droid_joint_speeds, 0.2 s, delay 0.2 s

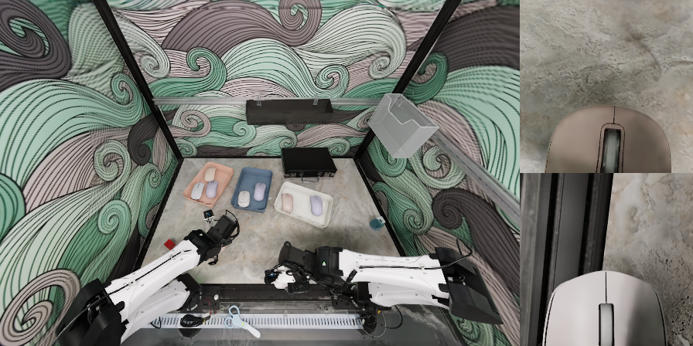R joints 75 76 41 -36 -8 -22, 51 -37 75, -4 35 -94, 99 12 1, 60. L joints -37 61 29 -40 -24 -55, 205 235 75, 49 14 -86, 35 -94 4, 61. Camera -60 56 796, 65 0 -76, 0 -100 0

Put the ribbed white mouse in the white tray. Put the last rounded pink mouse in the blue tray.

[-0.38, -0.04, 0.18, -0.24, 0.05, 0.13, 0.45, 0.19, 0.38, 0.41, 0.07, 0.09, 0.29, 0.44]
